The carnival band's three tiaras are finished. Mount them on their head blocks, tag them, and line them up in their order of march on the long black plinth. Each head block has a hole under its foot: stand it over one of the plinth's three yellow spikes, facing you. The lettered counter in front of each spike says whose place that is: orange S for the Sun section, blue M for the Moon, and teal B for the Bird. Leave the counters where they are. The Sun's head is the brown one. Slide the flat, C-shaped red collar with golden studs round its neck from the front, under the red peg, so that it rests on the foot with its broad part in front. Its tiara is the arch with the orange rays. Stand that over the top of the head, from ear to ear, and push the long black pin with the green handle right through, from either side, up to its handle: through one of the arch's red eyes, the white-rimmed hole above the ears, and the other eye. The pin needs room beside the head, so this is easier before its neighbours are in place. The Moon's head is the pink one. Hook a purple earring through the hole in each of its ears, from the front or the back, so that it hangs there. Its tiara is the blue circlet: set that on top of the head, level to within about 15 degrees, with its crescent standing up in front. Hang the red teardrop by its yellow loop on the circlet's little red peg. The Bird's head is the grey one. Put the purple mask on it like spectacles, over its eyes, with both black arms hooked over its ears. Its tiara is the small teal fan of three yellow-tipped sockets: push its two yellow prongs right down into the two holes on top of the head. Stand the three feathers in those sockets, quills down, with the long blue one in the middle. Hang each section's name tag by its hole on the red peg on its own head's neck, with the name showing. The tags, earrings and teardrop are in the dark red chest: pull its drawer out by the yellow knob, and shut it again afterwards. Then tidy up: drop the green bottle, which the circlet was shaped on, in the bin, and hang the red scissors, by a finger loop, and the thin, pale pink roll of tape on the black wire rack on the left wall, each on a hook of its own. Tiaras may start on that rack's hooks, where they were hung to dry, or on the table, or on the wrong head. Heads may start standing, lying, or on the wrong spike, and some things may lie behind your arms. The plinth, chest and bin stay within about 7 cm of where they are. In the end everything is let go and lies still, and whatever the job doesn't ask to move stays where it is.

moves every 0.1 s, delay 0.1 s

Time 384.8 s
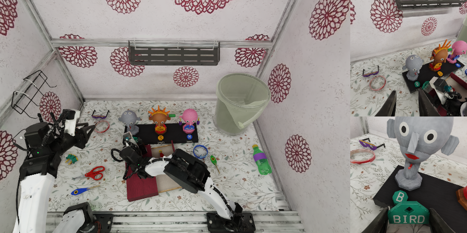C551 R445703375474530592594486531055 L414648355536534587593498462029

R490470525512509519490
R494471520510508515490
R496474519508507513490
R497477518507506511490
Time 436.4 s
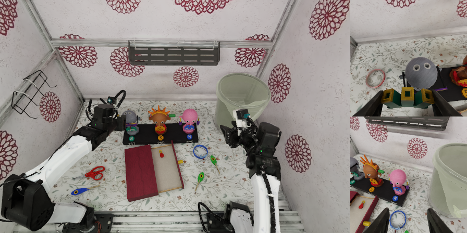C551 R555645357463533587592501539052 L433666384499553585600507497065

L514469530526494493490
L512470525523495493490
L509469519521496493490
L507471516519497494490
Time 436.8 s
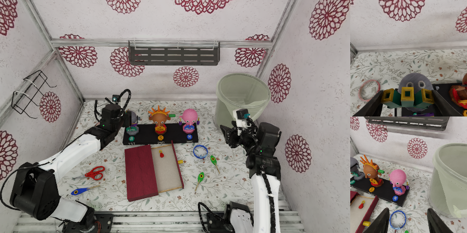C551 R555645357463533587592501539052 L437666391496543590600505502065

L506475513517498495490
L506479512515499495490
L506481511514499495490
L507481510514499496490
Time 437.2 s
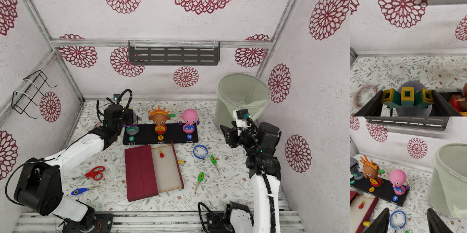C551 R555645357463533587592501539052 L438666394495537593600504504065

L507483509513499496490
L506483507512500496490
L504484505510500496490
L502484503509500497490
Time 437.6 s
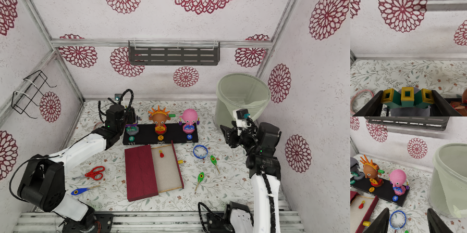C551 R555645357463533587592501539052 L439666396495534594600502504065

L502484502508500497490
L502484502508500497490
L502484502508500497490
L502484502508500497490
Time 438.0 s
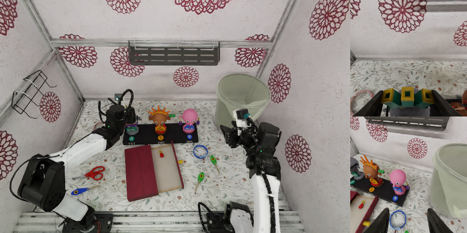C551 R555645357463533587592501539052 L439666396495533594600502505065

L502485502507500498490
L502485502506500498490
L501487501505500498490
L500491500503500499490
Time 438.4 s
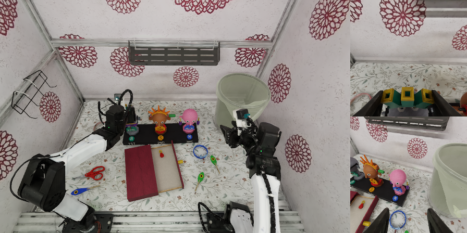C551 R555645357463533587592501539052 L440664397495528596600500505065

L500494500
L500496499
L500497499
L500497499
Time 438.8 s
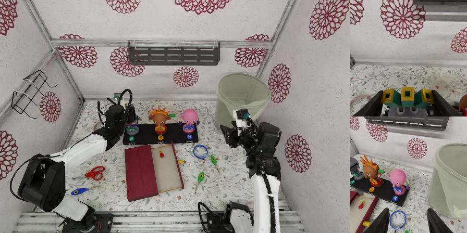C551 R555645357463533587592501539052 L440663397495527596600500505065

L500497499
L500497499
L500497499
L500498499
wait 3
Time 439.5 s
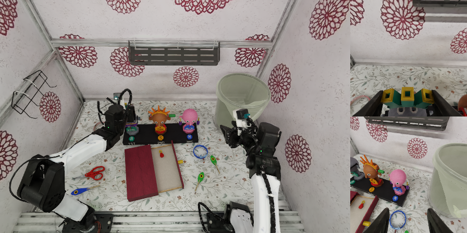C551 R555645357463533587592501539052 L440662397496527596600499505065

hold
L500504501500502500490
L500507501500504499490
L499511501500503499490
L499513501500503499490
L498511502500500499490
L499509502501498499490
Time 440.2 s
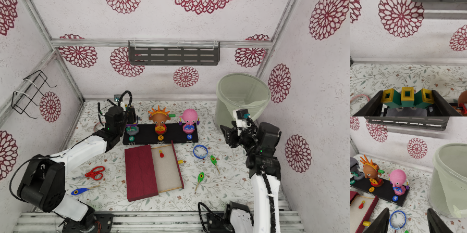C551 R555645357463533587592501539052 L440665396497528596600499503065

L501510502501497499490
L501514503500496499490
L501519503499499499490
L501522504499502499490
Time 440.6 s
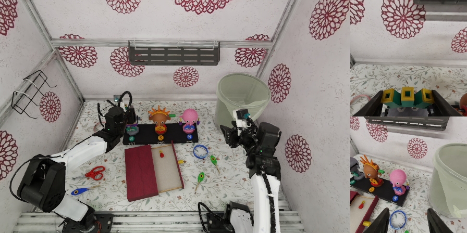C551 R555645357463533587592501539052 L440664396495525597600499505065

L501523504498503499490
L502523505498504499490
L501521505498503500490
L500524504497503500490
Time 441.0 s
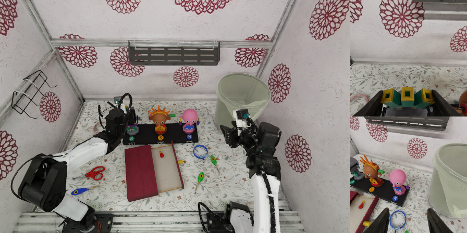C551 R555645357463533587592501539052 L440666396497525597600498504065

L500525504497503501490
L500524504496502501490
L500524503495502501490
L500524503495502502490
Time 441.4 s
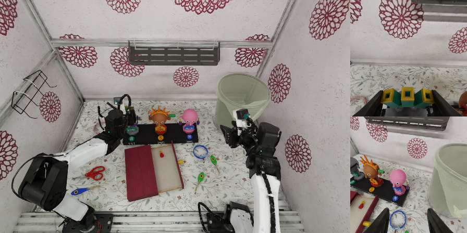C551 R555645357463533587592501539052 L440666396498523597600497503065

L500524503495502502490
L500524503495502502490
L500524503495502502490
L500521502495501501490
L501514500496501501490
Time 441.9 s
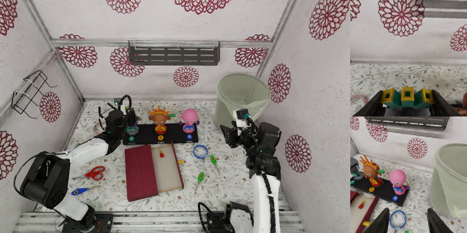C551 R555645357463533587592501539052 L440672397498527596600499502065

L501503500
hold
hold
L501501499499500500526
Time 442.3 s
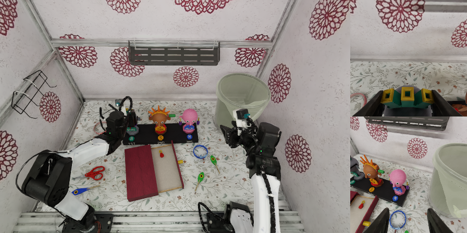C551 R555645357463533587592501539052 L440672397498527596600499502065

L500501499499500500526
L500500500500500500517
L500497501
L500496501
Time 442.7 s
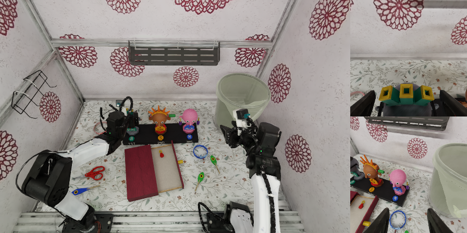C551 R555645357463533587592501539052 L440673396499529596600500501089

L500496501
L500496501
L500496501
L500496501
L500496501
L500497501
L499498500
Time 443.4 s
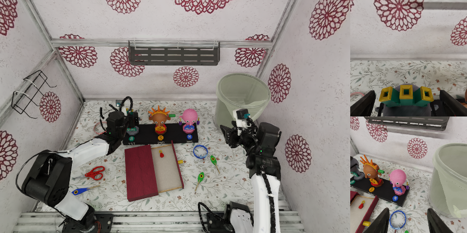C551 R555645357463533587592501539052 L440673397499528596600499501089

hold
hold
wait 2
L499499491
L499498483499499500500
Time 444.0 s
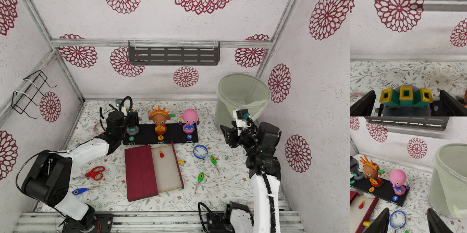C551 R555645357463533587592501539052 L440673397499528596600499501089

L497497470497496498500
L496491462497494496500
L492492455495490492500
L486500453492486490500
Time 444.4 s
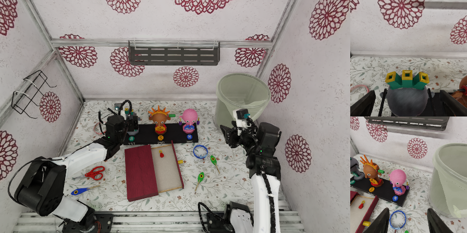C551 R555645357463533587592501539052 L440671387497529596600496505089

L485509461490486491500
L482516461488484490500
L481520459486482489500
L479522456485480488500
